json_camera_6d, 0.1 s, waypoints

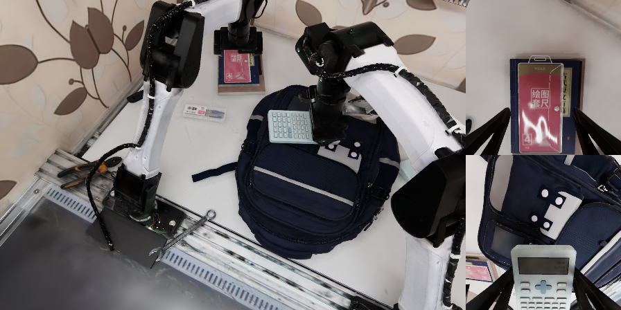R 200 -64 671, 13 39 91, 1 92 -40, 78. L 15 -316 917, -1 12 99, 100 -1 1, 92. Camera 706, 0 -49 -87
{"right": {"position": [0.200, -0.064, 0.671], "rotation": [0.992, -0.061, -0.115, 0.011, 0.918, -0.397], "gripper": 0.078}, "left": {"position": [0.015, -0.316, 0.917], "rotation": [-0.015, -0.993, 0.119, 1.000, -0.014, 0.008], "gripper": 0.092}}

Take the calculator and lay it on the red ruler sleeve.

{"right": {"position": [0.200, -0.064, 0.671], "rotation": [0.991, -0.074, -0.113, 0.024, 0.919, -0.394], "gripper": 0.064}, "left": {"position": [0.014, -0.312, 0.879], "rotation": [0.141, -0.987, 0.071, 0.986, 0.134, -0.104], "gripper": 0.093}}
